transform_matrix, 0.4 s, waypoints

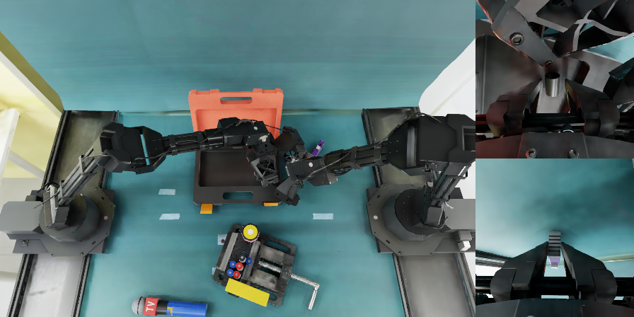R 189 -221 23, 50 -37 -78, 59 81 -1, 16. L 139 -67 22, -14 -7 -99, -94 -32 16, 33. Camera -202 -7 873, 42 1 -91, 0 -100 -2
right matrix: -0.636 0.590 0.498 0.189 0.460 0.808 -0.369 -0.221 -0.620 -0.006 -0.785 0.023; gripper: 0.016
left matrix: 0.323 -0.936 -0.140 0.139 -0.946 -0.316 -0.070 -0.067 0.022 0.155 -0.988 0.022; gripper: 0.033

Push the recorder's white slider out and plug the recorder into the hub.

right gripper: 0.000
left matrix: 0.323 -0.936 -0.140 0.139 -0.946 -0.315 -0.073 -0.066 0.024 0.155 -0.988 0.044; gripper: 0.034
